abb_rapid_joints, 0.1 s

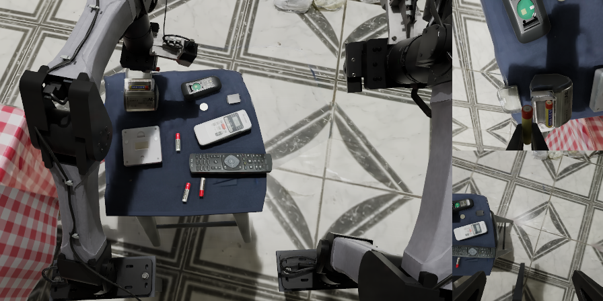R joints -12 76 99 -84 -6 -13, 277 -269 310, 50 1 -86, 4 -100 1, 92. L joints -14 128 121 -80 -3 82, 435 138 99, 4 6 -100, -99 10 -4, 9. Camera -43 -28 814, 36 0 -93, -4 -100 -1
T_ROB_R: MoveAbsJ [-12.1,75.7,99.4,-83.6,-5.8,-12.7], vmax, fine, tool0;
T_ROB_R: g_MoveTo 92.0;
T_ROB_L: MoveAbsJ [-13.6,128.4,120.8,-79.9,-3.1,81.9], vmax, fine, tool0;
T_ROB_L: g_MoveTo 9.3;

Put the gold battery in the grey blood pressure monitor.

T_ROB_L: MoveAbsJ [-12.3,125.5,120.4,-82.9,-3.4,80.4], vmax, fine, tool0;
T_ROB_L: g_MoveTo 0.0;
